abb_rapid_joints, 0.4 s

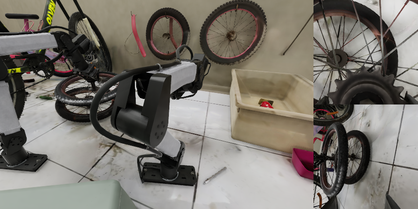R joints -27 53 50 -49 -60 17, 251 -274 263, 67 63 -40, 3 -56 -83, 51. L joints -27 100 103 -64 -13 -13, 393 152 254, 53 -1 -85, -16 -98 -8, 81. Camera -331 -301 494, 87 9 -48, 10 -100 -1
T_ROB_R: MoveAbsJ [-26.9,53.3,50.1,-48.7,-59.5,17.4], vmax, fine, tool0;
T_ROB_R: g_MoveTo 50.7;
T_ROB_L: MoveAbsJ [-27.2,99.5,102.6,-64.0,-12.9,-13.3], vmax, fine, tool0;
T_ROB_L: g_MoveTo 80.6;

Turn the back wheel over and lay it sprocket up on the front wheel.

T_ROB_R: MoveAbsJ [-27.1,53.1,51.2,-48.3,-59.5,17.8], vmax, fine, tool0;
T_ROB_R: g_MoveTo 50.9;
T_ROB_L: MoveAbsJ [-28.4,96.7,96.3,-55.0,-28.1,-10.3], vmax, fine, tool0;
T_ROB_L: g_MoveTo 38.9;
